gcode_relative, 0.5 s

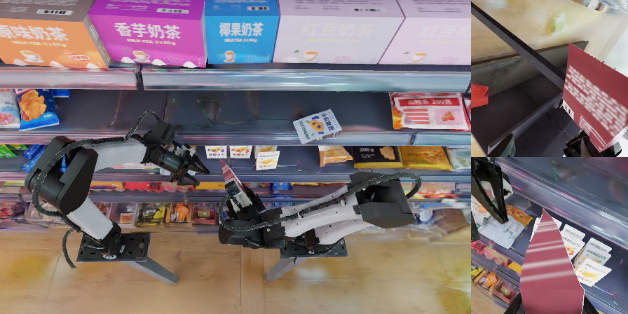R 140 -74 340, 89 27 -36, 38 -88 28, 41. L 202 42 304, -22 -81 -55, 31 -59 75, 56. Camera -181 -45 1111, 49 -3 -87, -2 -100 2

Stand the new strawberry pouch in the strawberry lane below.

T1 G91 G1 X-18.4 Y13.7 Z-9.2 A-11.2 B-1.5 C6.5 S30.6
T2 G91 G1 X6.4 Y-27.3 Z24.6 A2.0 B5.9 C-0.2 S57.2
